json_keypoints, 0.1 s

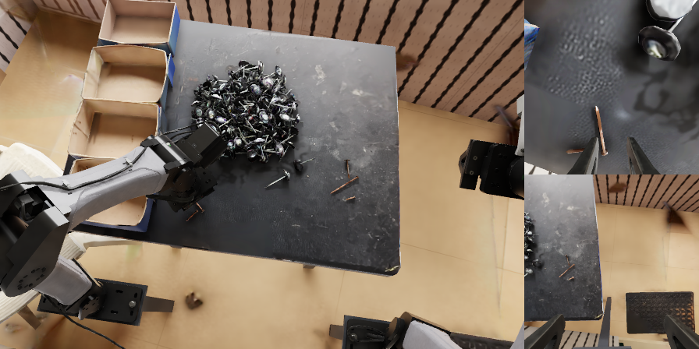R 274 -357 317, 48 -1 -88, -3 -100 0, 92. L 243 138 30, 6 -4 -100, 68 -73 7, 27. Camera 15 -39 903, 32 4 -95, 14 -99 0
{"right": {"points": [216.5, -355.2, 422.7, 275.2, -300.8, 317.2, 272.1, -412.8, 317.2]}, "left": {"points": [235.7, 142.0, 149.6, 259.1, 120.4, 31.5, 226.6, 154.9, 28.3]}}

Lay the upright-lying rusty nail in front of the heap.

{"left": {"points": [235.1, 142.6, 149.7, 256.9, 122.1, 31.2, 225.0, 156.1, 28.6]}}
